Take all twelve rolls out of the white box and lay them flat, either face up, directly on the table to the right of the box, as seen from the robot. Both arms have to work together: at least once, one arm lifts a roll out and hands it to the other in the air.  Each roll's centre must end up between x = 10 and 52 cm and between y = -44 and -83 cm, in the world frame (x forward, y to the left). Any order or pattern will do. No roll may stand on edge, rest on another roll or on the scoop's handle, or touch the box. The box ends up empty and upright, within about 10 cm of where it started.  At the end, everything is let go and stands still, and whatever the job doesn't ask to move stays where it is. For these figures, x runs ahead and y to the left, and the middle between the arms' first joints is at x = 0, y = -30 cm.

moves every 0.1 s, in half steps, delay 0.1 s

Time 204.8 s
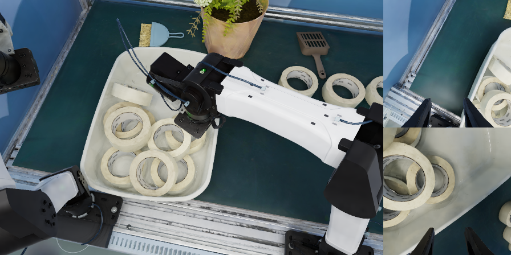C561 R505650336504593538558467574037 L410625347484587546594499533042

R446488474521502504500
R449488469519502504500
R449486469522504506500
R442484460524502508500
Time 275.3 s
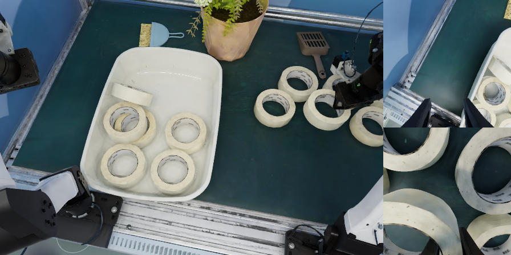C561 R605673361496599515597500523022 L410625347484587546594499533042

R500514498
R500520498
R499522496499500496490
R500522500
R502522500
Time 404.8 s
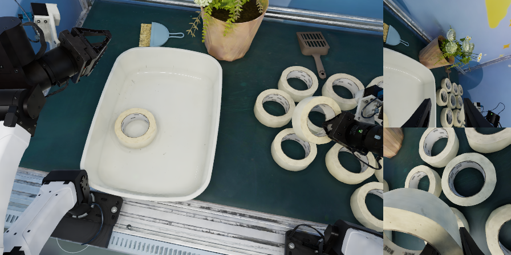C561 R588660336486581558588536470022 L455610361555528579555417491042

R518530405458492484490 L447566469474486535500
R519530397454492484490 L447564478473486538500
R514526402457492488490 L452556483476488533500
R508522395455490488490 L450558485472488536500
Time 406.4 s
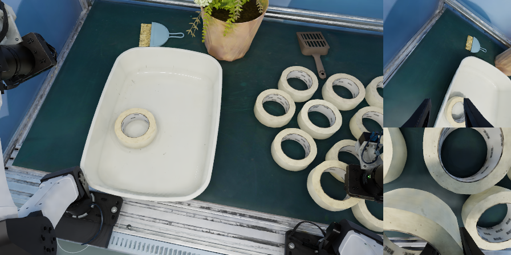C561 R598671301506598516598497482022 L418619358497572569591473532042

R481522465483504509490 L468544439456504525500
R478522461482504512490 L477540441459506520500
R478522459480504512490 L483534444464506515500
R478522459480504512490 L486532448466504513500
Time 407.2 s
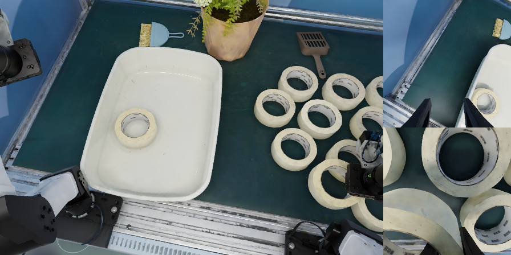C561 R598671302507598517598496482022 L410622353484581556594494535042

R478522459480504512490 L498528458472504503500
R478522459480506512490 L502528459474504501500
R478522459480506514490 L505528462477504498500
R478522459480506514490 L507526462479504498500
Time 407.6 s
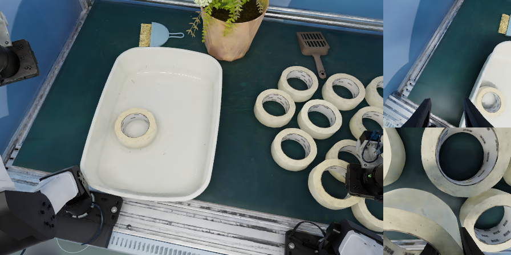C561 R598671302507598517598496482022 L409622352482583554594497535042

R476522460482504514490 L507526464479504498500
R476522460482504514490 L509526464479504498500
R476522460482504514490 L509526464479504498500
R476522460482504514490 L510524466479504498500
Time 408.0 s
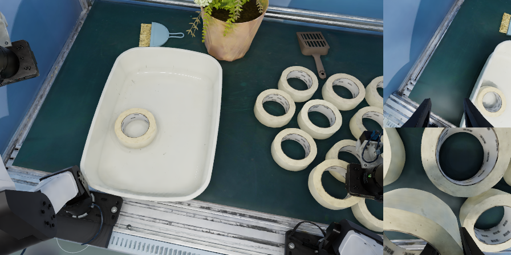C561 R598671302507598517598496482022 L409622351482583553594498535042

R474522460482504514490 L510524466479504498500
R474522460482504514490 L510524466481506497500
R474522460482504514490 L512526465481506496500
R474522460482504514490 L512526467481506496500
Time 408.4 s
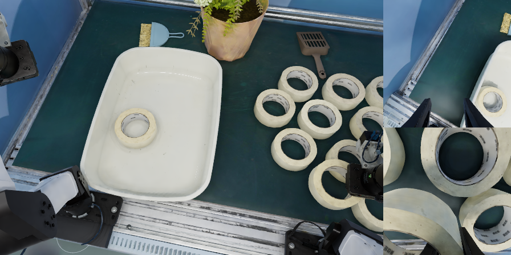C561 R598671302507598517598496482022 L408622351481583553594499535042

R474522460480504514490 L512526465481504496500
R474522460480504514490 L512526465481504496500
R477518464482504512490 L512526465481504496500
R479516465484506511490 L512526465481504496500
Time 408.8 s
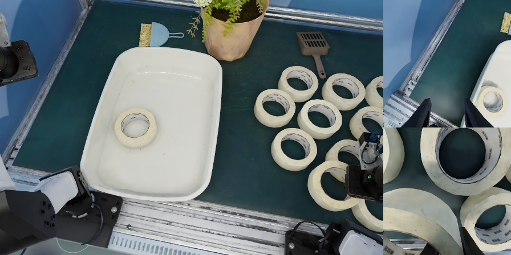C561 R598672301507599516598496482022 L408622351481583553594499535042

R479516465484506511490 L512526465481504496500
R479516465484506511490 L512526465481504496500
R479516465484504511490 L510524469481504496500
R479516467484506511490 L509520474485504497500
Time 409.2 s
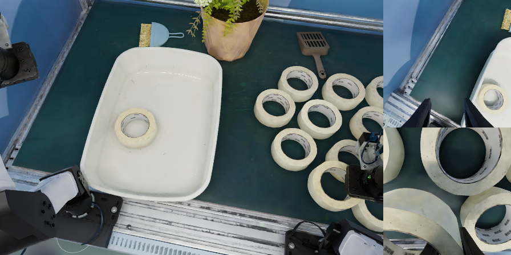C561 R598672301507599516598496482022 L409623349482585550594499534042

R479516465484506511490 L506516480489502498500
R479516465484506511490 L506512487491502498500
R479516465484506511490 L504512487493500497500
R479516467484506511490 L504510487493500497500
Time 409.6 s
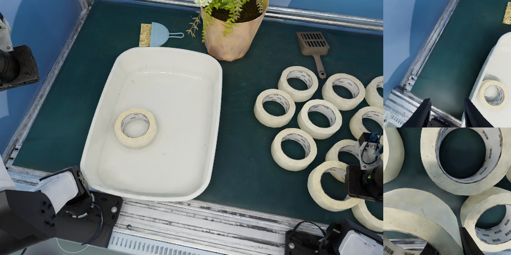C561 R598672301507599516598496482022 L409624348483586549594500534042

R479516467484506511490 L504510489493500497500
R479516467484506511490 L504510489493500497500
R479516467484506511490 L504510489493500497500
R479516467484506511490 L504510489493500497500
R482514471486504511490 L504510489493500497500
R486508478489502508490 L504510489493500497500
R491504487495500505490 L504510491494500499500
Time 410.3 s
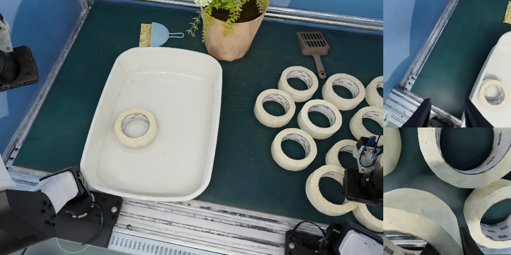C561 R596674298503599510598499480022 L409624348483586548594500534042

R493502493 L503508493
R495502495 L501506496
R495502495 L502504498
R495500495 L502504500
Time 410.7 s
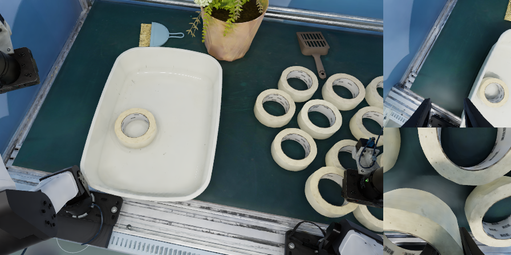C561 R596674297503600509598499480022 L410624347484587547594500534042

R493506497 L502504500
R493512497 L502504500
R496518499 L502504500
R496520503 L502504500
R500518508 L502504500
R500516510
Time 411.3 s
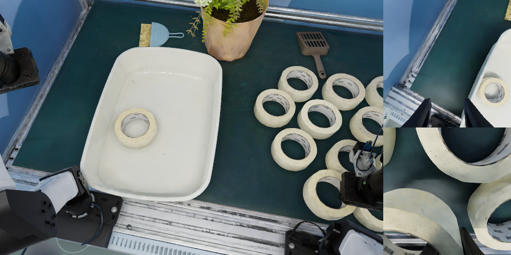C561 R595677296502600507598499480022 L410624347483587547594500534042

R500516510
R500516510
R500518508
R500518510
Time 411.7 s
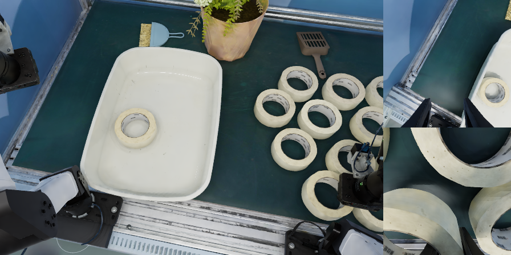C561 R595680297502600507598499480022 L410624347483587546594500534042

R500516508
R500516508
R500516508
R500518508
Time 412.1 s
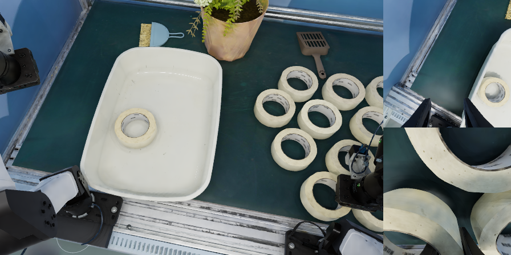C561 R595682297502600508598499480022 L410625347483587546594500534042

R500516508
R500516508
R500518508
R499518506
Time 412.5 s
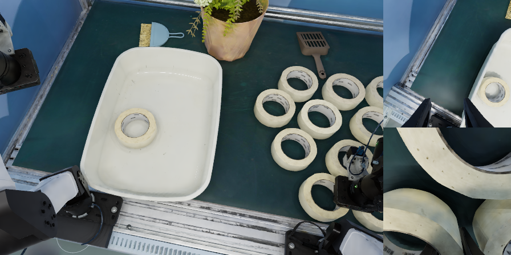C561 R595685297502600508598500480022 L410625347483587546594500534042

R499518506
R499516506
R499518506
R500500500500500500490
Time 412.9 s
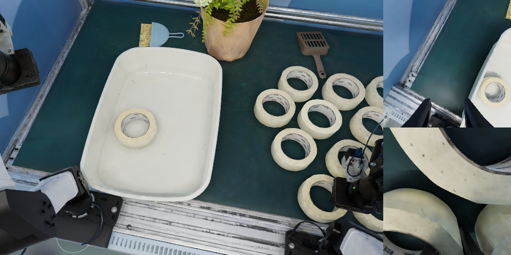C561 R595686297502600507598500480022 L410625347483587546594500534042

R500500500
R500498500
hold
R500500498498500500517
R500500498498500500517
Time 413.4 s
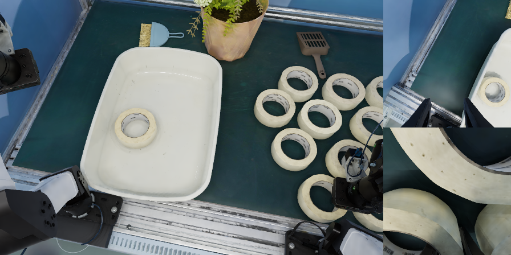C561 R595686297502600508598500480023 L410625347483587546594500534042

R500500498498500500514
hold
hold
hold
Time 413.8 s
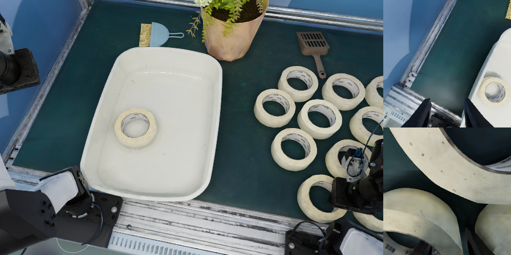C561 R595686296502600507598500480037 L410625347483587546594500534042

R500494500
R500486502
R503464506
R506444511
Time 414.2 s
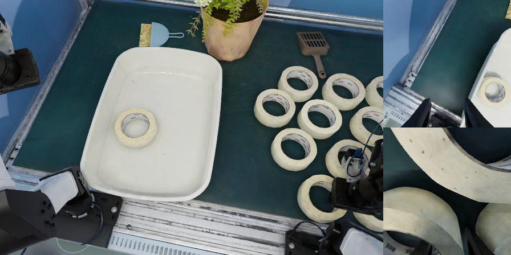C561 R595685296501600506598500480037 L410625347483587546594500534042

R504422511
R501412504502498500500
R486410513500490500500
R475412521500482498500
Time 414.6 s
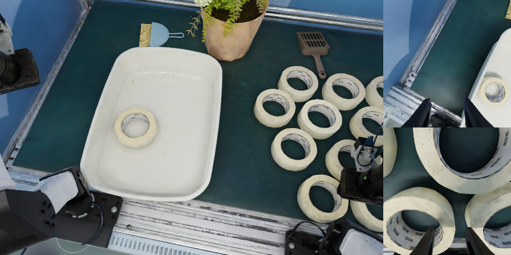C561 R596672300503599510598499481037 L410625347483587546594500534042

R454416547504472497500
R443420564505468495500
R428424571509466494500
R421424574511468496500
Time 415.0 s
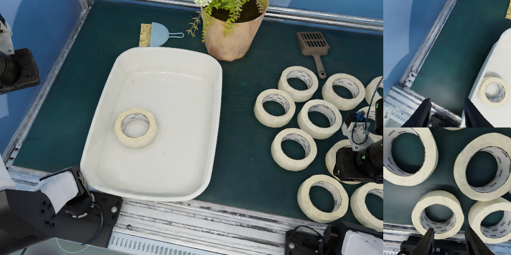C561 R588660309502599514600498500037 L410625347483587546594500534042

R426436559511476496500
R434446549512482498500
R440458540510486498500
R463470529507492497500
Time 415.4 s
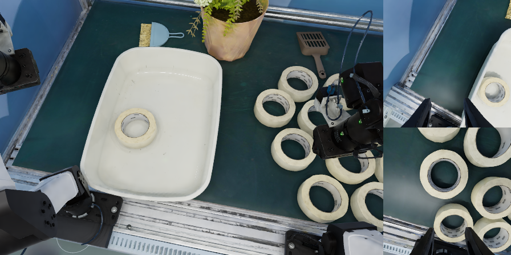C561 R573650319499598520598497520037 L410625347483587546594500534042

R458474535510492498500
R451478542510490498500
R434476551512486500500
R454480545512492500500
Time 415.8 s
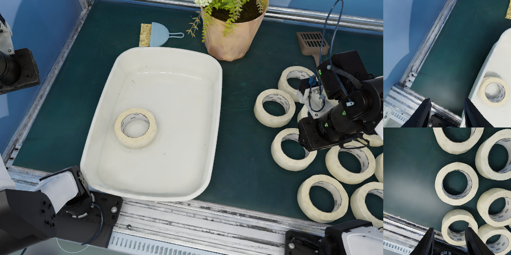C561 R564648323497598521596497528037 L410625347483587546594500534042

R450486548515494501500
R445488551515494501500
R426488561517488503500
R441488556515492503500
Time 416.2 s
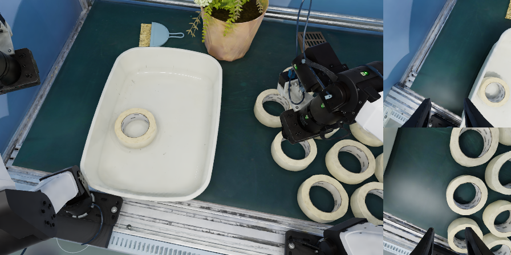C561 R554648328495597522594497535037 L410625347483587546594500534042

R440490550517494505500
R432490548517492505500
R416492551517490505500
R433490545515492505500
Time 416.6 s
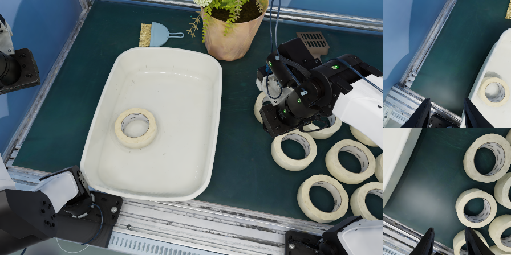C561 R544648332492597524591497541037 L410625347483587546594500534042

R433492543515494505500
R428492538516494507500
R410494540516490507500
R429494536514494508500
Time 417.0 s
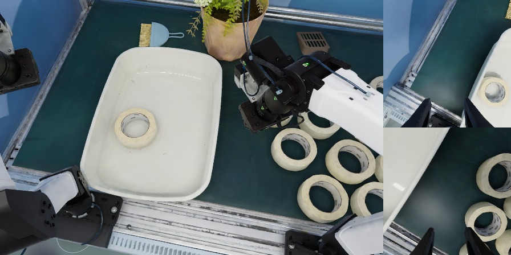C561 R533650335489596526589497546037 L410625347483587546594500534042

R430490540514496508500
R427486543514496508500
R409484546516492507500
R430488538513494506500
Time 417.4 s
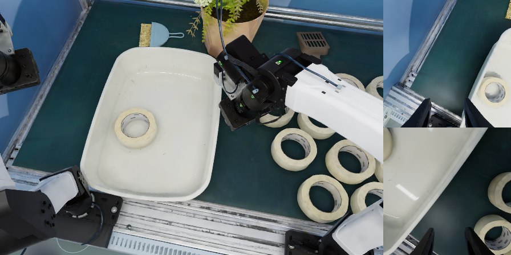C561 R521650338486595527586498551037 L410625347483587546594500534042

R435488541511498506500
R434484549511500504500
R417482557511498504500
R436490541509498502500
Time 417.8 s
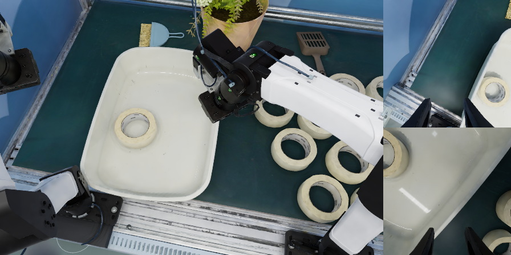C561 R512649343483594530585499552037 L410625347483587546594500534042

R441496534506498501500
R440498536504498501500
R423498545507496503500
R439502534506498501500
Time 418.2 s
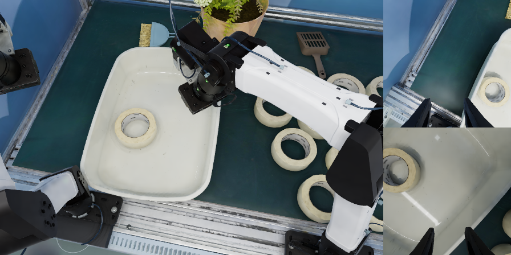C561 R499648350480593531584500555037 L410625347483587546594500534042

R442510525504498499500
R435512525504498499500
R421514533504496501500
R440516526
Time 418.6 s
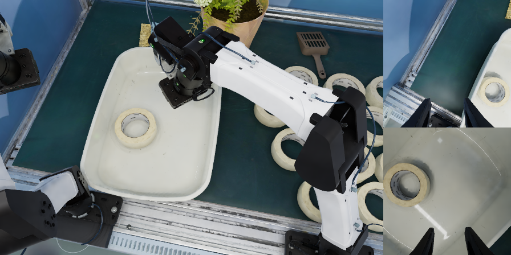C561 R489650353479593531582500557037 L410625347483587546594500534042

R443526519504498499500
R441528513504498499500
R428530518504496501500
R442528515
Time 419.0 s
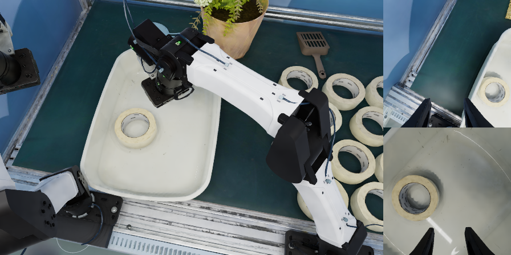C561 R477654355476592531580501560037 L410625347483587546594500534042

R457534510504498499500
R473534507
R472530512
R468530514506500501500
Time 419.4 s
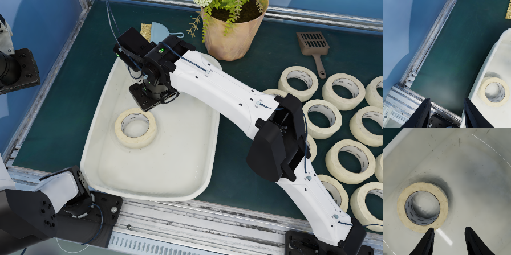C561 R471659355477593530579501561037 L410625347483587546594500534042

R470526514507500503500
R478522512
R479516516507500503500
R481518516507500503500
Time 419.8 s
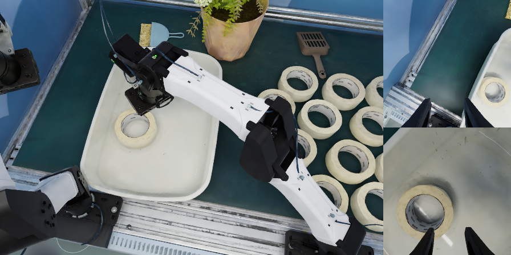C561 R469662355476593529579501561037 L410625347483587546594500534042

R481522516507500503500
R482522514507500503500
R482522514507500503500
R488522510
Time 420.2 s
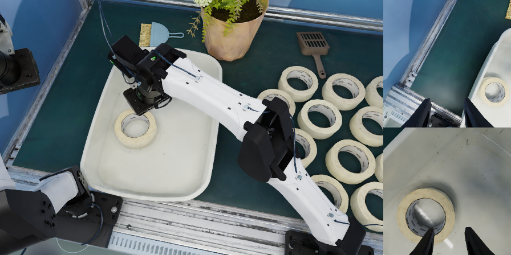C561 R467664356476592530579501562037 L410625347483587546594500534042

R490518510
R492516510
R490510510
R490510512
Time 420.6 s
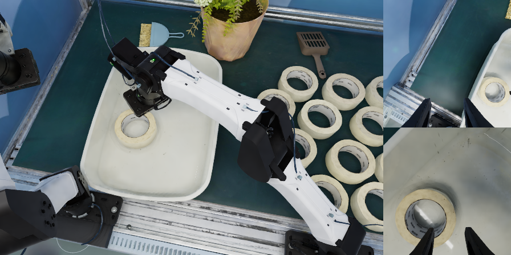C561 R467665356476592530579501562037 L410625347483587546594500534042

R492510510
R492510512
R492510512
R492510510
R492510512
R492510510
R492510512
R492510512
R492510512
R492510512
R492510512
R492510512
R492510512
R492510512
R492510510
R495510507
R496506503
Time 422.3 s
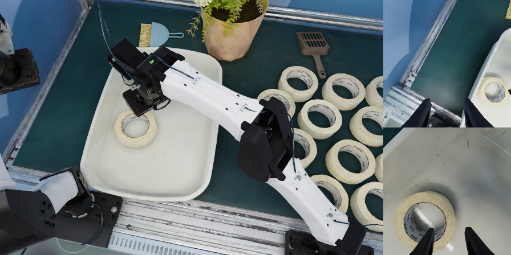C561 R466666357475592531579500561037 L410625347483587546594500534042

hold
hold
hold
hold
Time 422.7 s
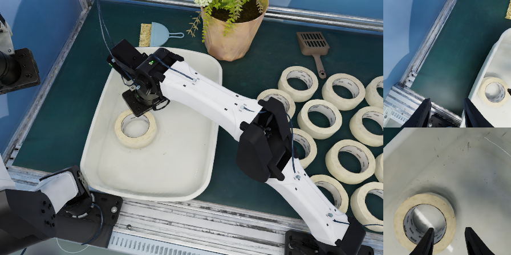C561 R466666357475591532579500561037 L410625347483587546594500534042

hold
R500506500500500500526
R500512500500500500526
R500522502502500502514
R500528502
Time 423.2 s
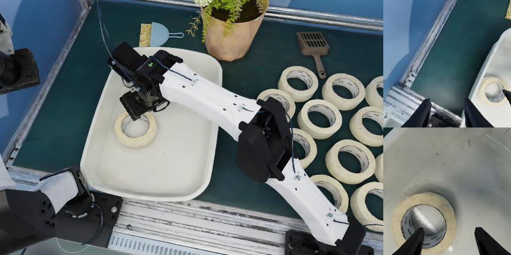C561 R466670357476592531579499561062 L410625347483587546594500534042

R499524504505500505500
R492504510510500510500
R485488515511500514500
R485476515511500516500
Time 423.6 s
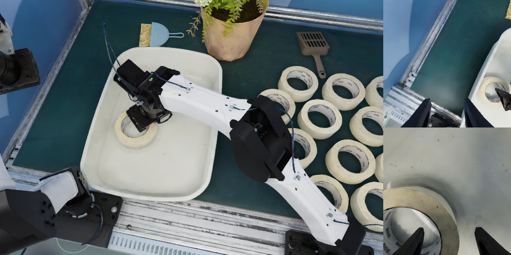C561 R469684355481594529579498561062 L410625347483587546594500534042

R481464516511500516500
R484464513511500514500
R486460513510500512500
R488466510508500511500
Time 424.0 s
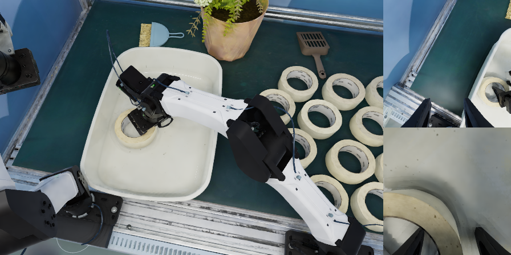C561 R468686356478593531579498561062 L410625347483587546594500534042

R488470510508500511500
R489472508506500509500
R491476508505500507500
R491480508505500507500
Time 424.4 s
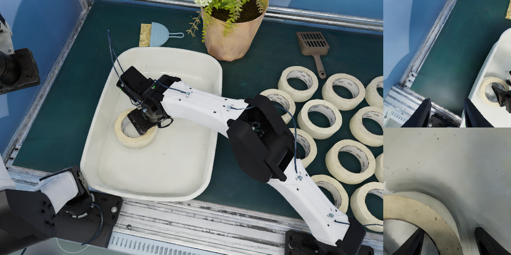C561 R467686356476592532579499561062 L410625347483587546594500534042

R495482505505500505500
R496482503
R496480503
R496480503
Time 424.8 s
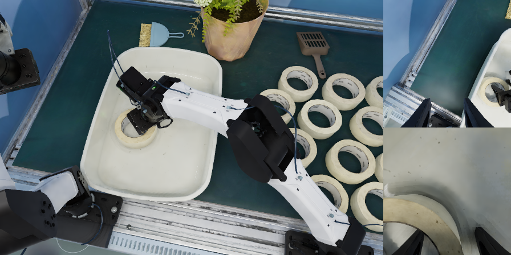C561 R467686357476591533579499561062 L410625347483587546594500534042

R496480503
R496480503
R496480503
R496482503
R496482503
R496482503
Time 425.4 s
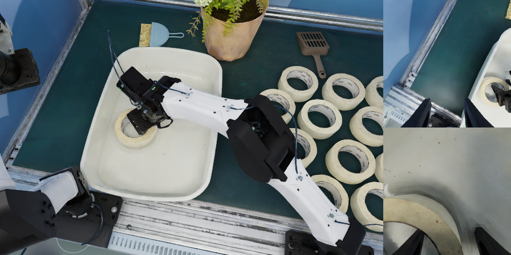C561 R467686357476591533579499561062 L410625347483587546594500534042

R496482503
R496482503
R498482502
R498482502
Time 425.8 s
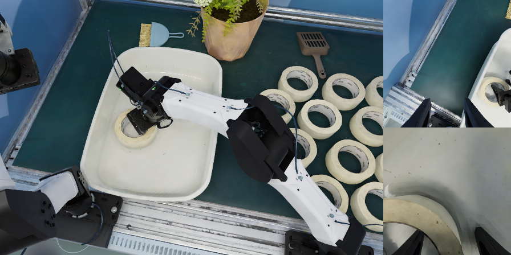C561 R467686357475591533579499561062 L410625347483587546594500534042

R498484500
R498482500
R498482502
R498484502
R498484502
R498482502
R498482502
R498484500
R498482502
R498484502
R498482502
R498482502501500504460
R498482500501500504460
R498482500500500502460
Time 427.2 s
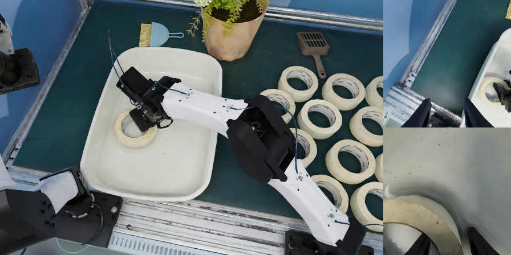C561 R466686357475591534579499561035 L410625347483587546594500534042

R502486502500500502474
R502484502500500502474
R502484502500500500475
R502486502
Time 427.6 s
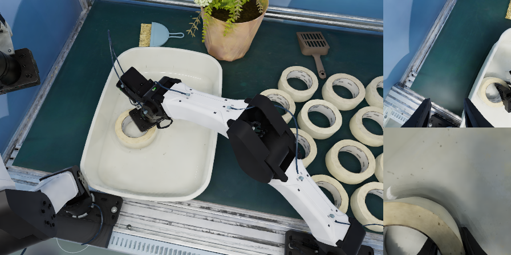C561 R466686357474591534579499561026 L410625347483587546594500534042

R502486502
R502486502
R502484502
R500478502
R501470504
R499446504
R494422509
R496400509
